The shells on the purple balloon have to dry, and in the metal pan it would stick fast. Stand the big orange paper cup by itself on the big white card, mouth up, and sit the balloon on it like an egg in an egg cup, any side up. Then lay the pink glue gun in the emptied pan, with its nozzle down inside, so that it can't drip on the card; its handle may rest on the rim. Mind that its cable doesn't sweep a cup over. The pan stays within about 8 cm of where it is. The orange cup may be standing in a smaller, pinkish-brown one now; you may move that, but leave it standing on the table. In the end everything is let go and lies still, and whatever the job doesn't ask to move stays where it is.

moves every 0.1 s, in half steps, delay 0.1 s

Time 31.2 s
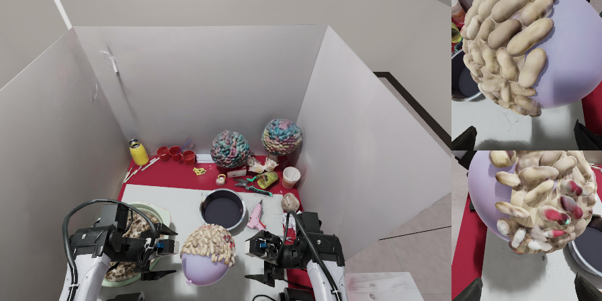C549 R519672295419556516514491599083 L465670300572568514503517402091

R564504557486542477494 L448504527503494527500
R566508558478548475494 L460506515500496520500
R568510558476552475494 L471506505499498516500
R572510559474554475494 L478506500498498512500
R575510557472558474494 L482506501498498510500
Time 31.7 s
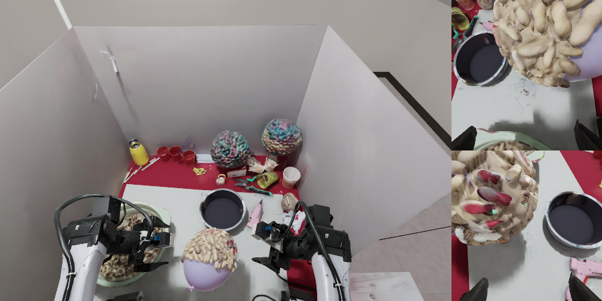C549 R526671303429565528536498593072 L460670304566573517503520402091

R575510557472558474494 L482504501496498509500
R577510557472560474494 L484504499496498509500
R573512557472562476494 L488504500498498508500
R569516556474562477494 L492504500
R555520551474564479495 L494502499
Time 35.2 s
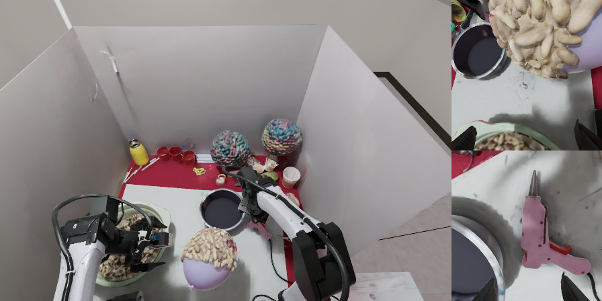C549 R528699340508598518588501453059 L458671304563576516503519402091

R525494517504506489500
R520498510503506493500
R515498505501504494500
R506500501
hold
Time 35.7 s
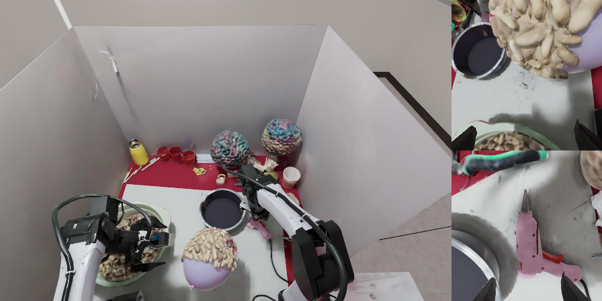C549 R531698342514597520587497451059 L458671304563576516503519402091

hold
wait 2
R501522504
R504542509
R508566510500498502500
R513586496494496499500
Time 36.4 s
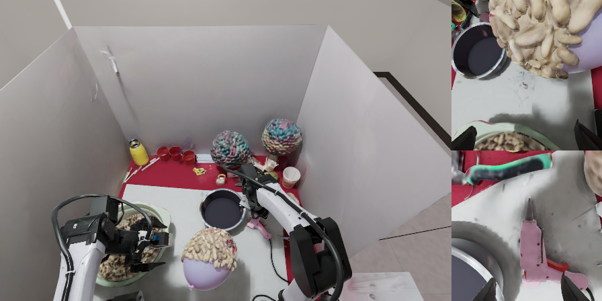C549 R531701347513596524586501450059 L458671304563576516503519402091

R515586487490494498500
R511574486490494498500
R509554485490494500500
R505542483492494500500
R502532480492494500500
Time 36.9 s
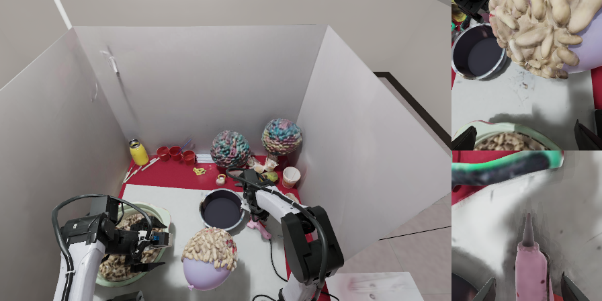C549 R533712348514596523586499450059 L458671304563576516503519402091

R500526478492494500500
R500524478492494500495
R500522478494496501495
R498522477494496501492
R498520479494496501492
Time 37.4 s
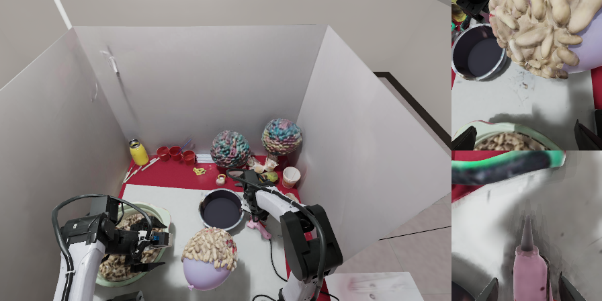C549 R534713347515596522587498450052 L458671304563576516503519402091

R497514483494496501492
R498508491498496502492
R497506495498498502492
R496502497498498502492
R498500500500500500492
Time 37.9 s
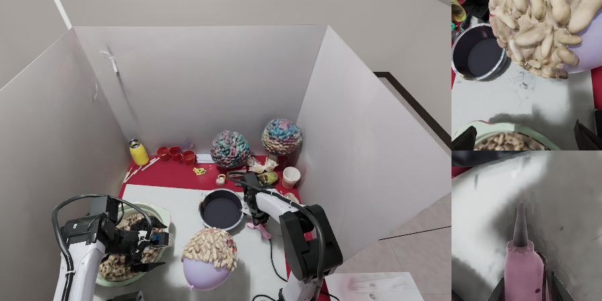C549 R534715345514597520587498451039 L458671304563576516503519402091

R498500500500500500495
R500500500500500500495
R500482500500500500506
R500466500
R499440504
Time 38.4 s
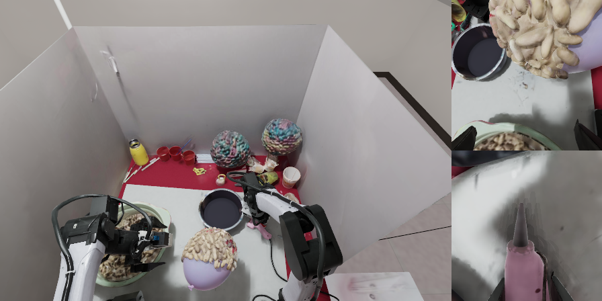C549 R534715344514597518587496452039 L458671304563576516503519402091

R495414515508500502500
R492400529516500503500
R491398537519500506500
R494422531518500503500
R493446525516500503500
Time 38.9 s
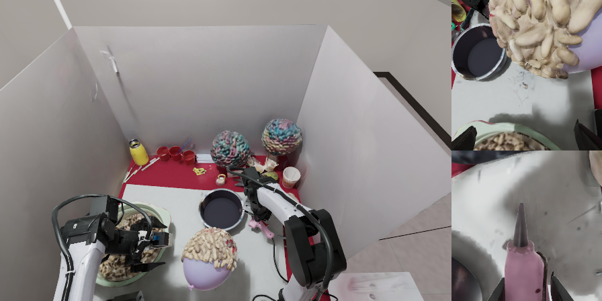C549 R534705343514598515588494452039 L458671304563576516503519402091

R496460522514500503500
R496460520512500502500
R496460520512500502500
R496460522514500503500
R496466520512500502500
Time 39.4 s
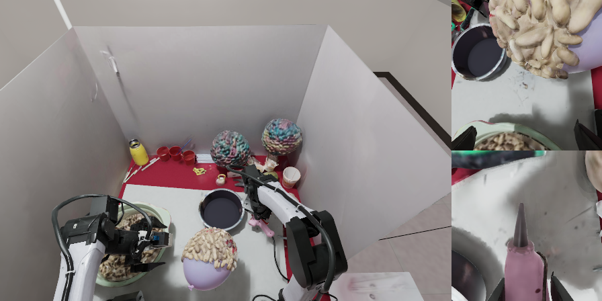C549 R534703344514598517588496452039 L458671304563576516503519402091

R500478512508500502500
R501490506
hold
hold
hold
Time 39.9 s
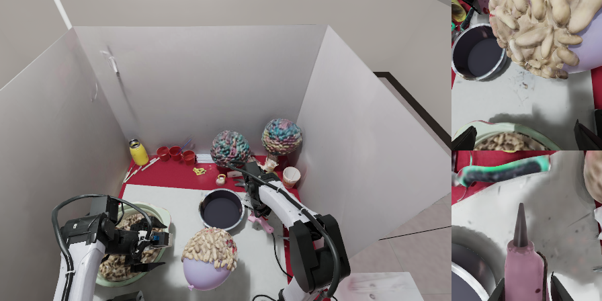C549 R533700346513597520588498452039 L458671304563576516503519402091

R492490500497494493500
R484480501494488489500
R468478506493478482500
R454488505490470480500
R443504501483466474500
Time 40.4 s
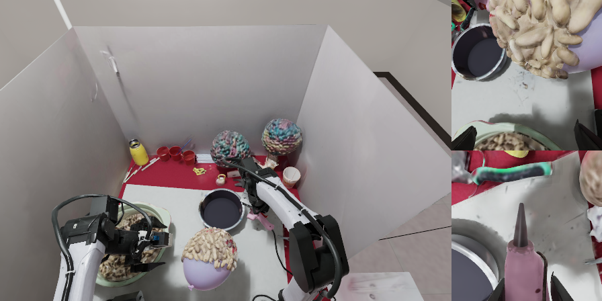C549 R529694346517597519591492460039 L458671304563576516503519402091

R441512501481464470500
R434516506484464468500
R434518506484464468500
R436520504484462468500
R436520504484462468500
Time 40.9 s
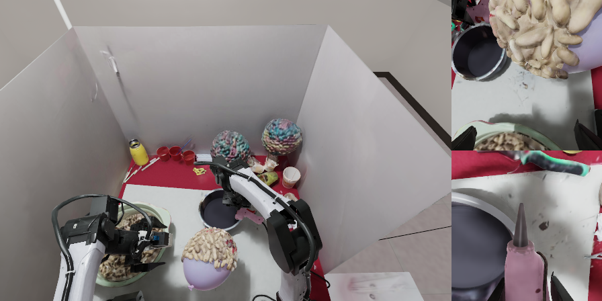C549 R515694345529595513595473486039 L458671304563576516503519402091

R436524504486464469500
R434530506485466471500
R438548504489470473500
R442560503490476478500
R465550499493484482500
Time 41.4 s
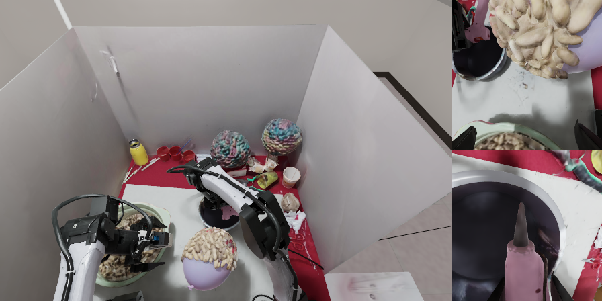C549 R502697346539591513591459508039 L458671304563576516503519402091

R478552498494490487500
R486552499496494489500
R484558499498496489500
R484554497498496491500
R491550496498496491500
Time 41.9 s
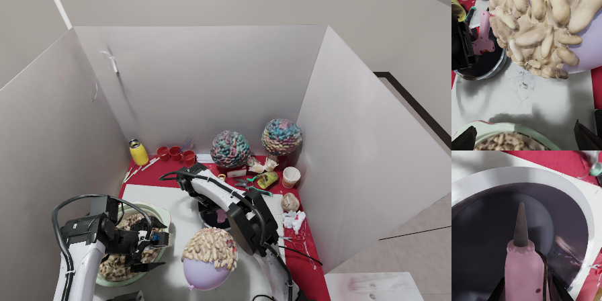C549 R498704346542590512589457513039 L458671304563576516503519402091

R497546495498498491500
R499548494498498491500
R502552490496498491500
R507550487494498489500
R510554481492498486500
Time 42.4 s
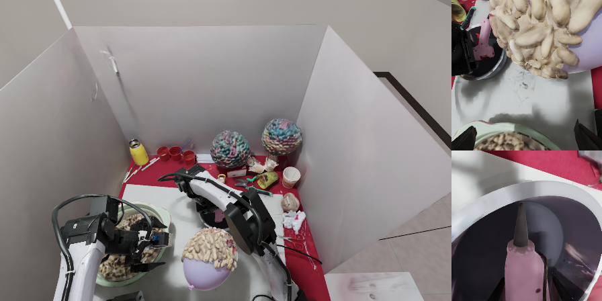C549 R496705348540590515590458512039 L458671304563576516503519402091

R510558481492498486500
R510556481492498488500
R510550481492498488500
R510544481492498488500
R512542482492498488500
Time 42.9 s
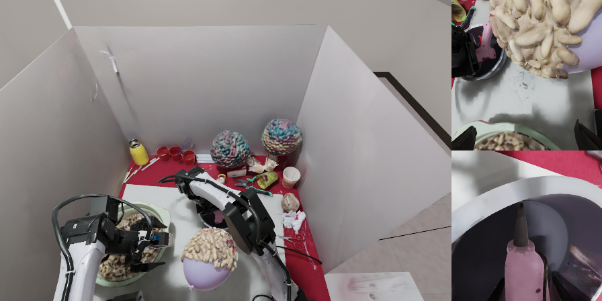C549 R496708348540590515590458512039 L458671304563576516503519402091

R510542481492498488500
R510542481492498488500
R509534483494498489500
R506518491497500493500
R503510494
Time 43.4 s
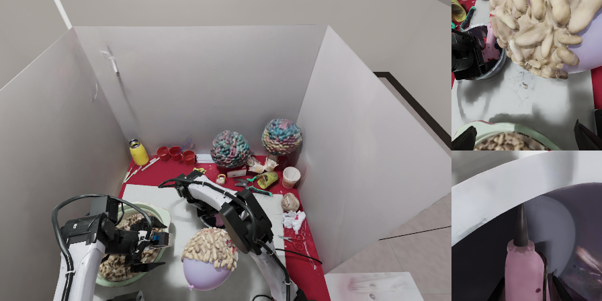C549 R497711346544589513588454515039 L458671304563576516503519402091

R503510494
R503510494
R503508496
R501508496
R501506496
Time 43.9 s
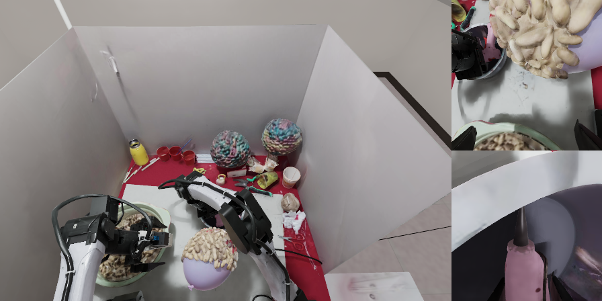C549 R498712346545588513587453514039 L458671304563576516503519402091

R501506496
R499506496
R499506496
R499504496
R500504498
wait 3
R500502498498500500515
R498502498498500500515
R498502500500500500510
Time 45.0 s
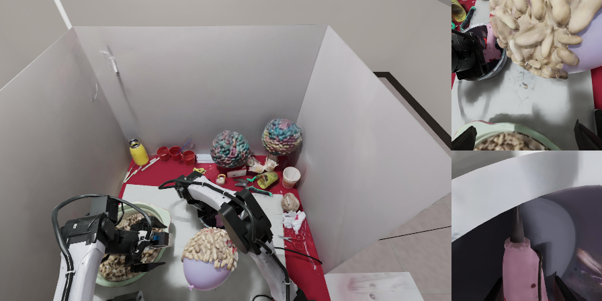C549 R499712346546588512587453513052 L458671304563576516503519402091

R494504499
R492504498
R493504497
R487486495
R481468494500498502500
R481434502504498511500
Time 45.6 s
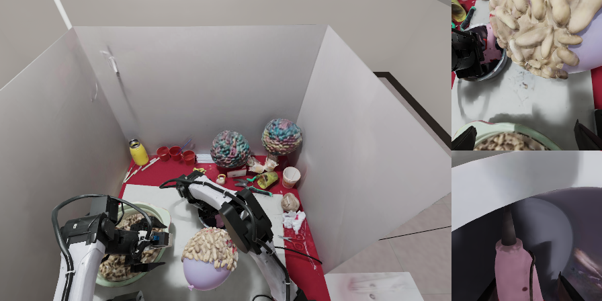C549 R499712345546588509587453512053 L458671304563576516503519402091

R482400517512494521500
R497362536522494533500
R501366539525494529500
R517344548530494534500
R525356548528494532500
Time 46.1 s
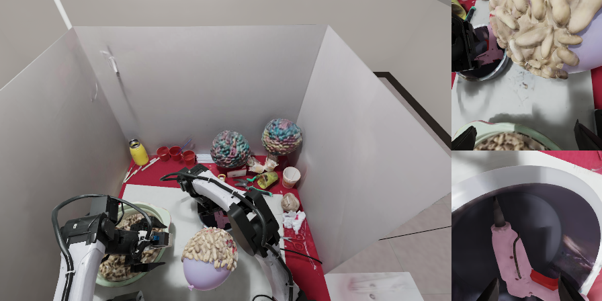C549 R498700346535593511593464509054 L458671304563576516503519402091

R532358547526492534500
R522386535524492525500
R510414524520490514500
R501438516517488507500
R501444515515490505500
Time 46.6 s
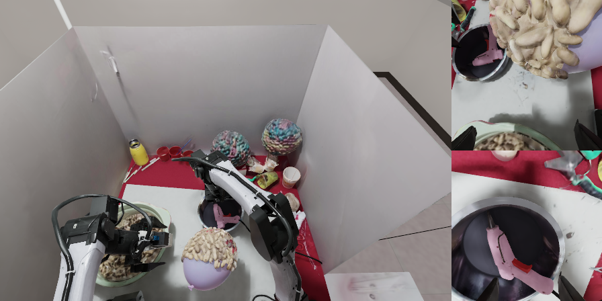C549 R502690350523596515597476507054 L458671304563576516503519402091

R501444515516490503500
R503444515516492503500
R503446515516494503500
R503454515514496503500
R504472511510498500500
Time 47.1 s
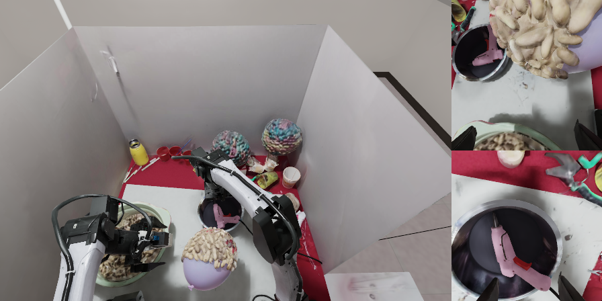C549 R501684351519596521597479509054 L458671304563576516503519402091

R505490505
R506502501
R502504500
hold
R500504500
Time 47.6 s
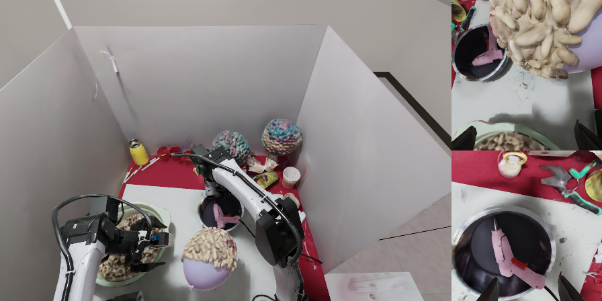C549 R502682352520595524597478509054 L458671304563576516503519402091

R500504500
hold
R500504500
hold
hold
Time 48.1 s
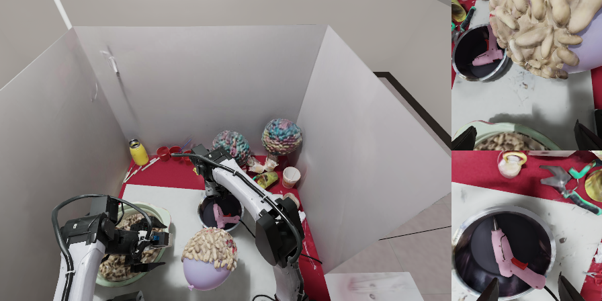C549 R502682352520595524597478509054 L458671304563576516503519402091

hold
hold
hold
hold
hold
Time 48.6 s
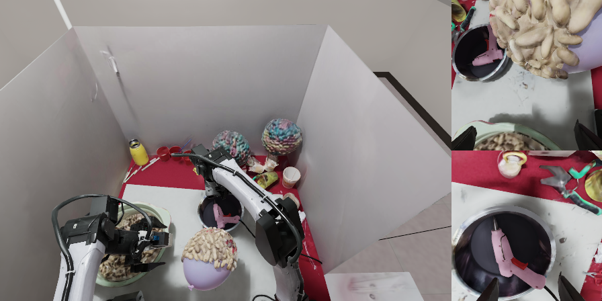C549 R502682352520595524597478509054 L458671304563576516503519402091

done
